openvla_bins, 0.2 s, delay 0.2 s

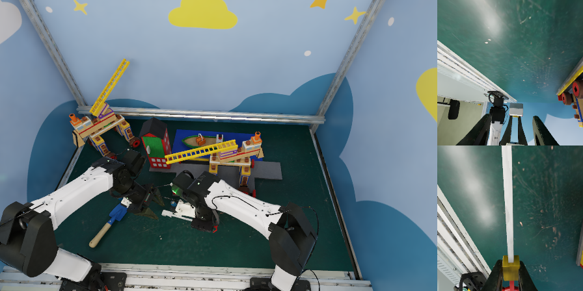R -40 264 792, 0 64 77, 26 -74 61, 15. L -207 223 806, 56 66 50, 26 -72 65, 46. Camera 901, 3 -62 -78

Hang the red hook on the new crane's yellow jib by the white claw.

128 128 128 128 128 128 0 130 130 130 128 128 128 127
